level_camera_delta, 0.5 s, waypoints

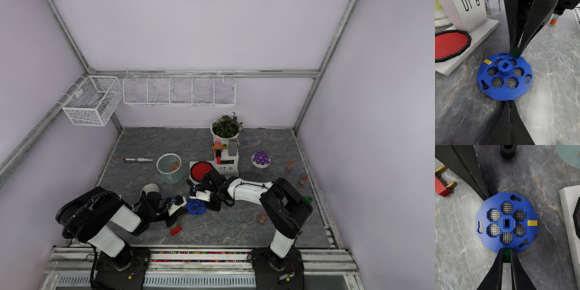R -49 850 356, -47 88 7, 12 -1 99, 14. L -151 872 329, 78 54 32, 39 -1 -92, 0. Camera 886, 0 77 64, 100 0 0

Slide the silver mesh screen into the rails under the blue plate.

R498501501500500501486 L500499500500500500500
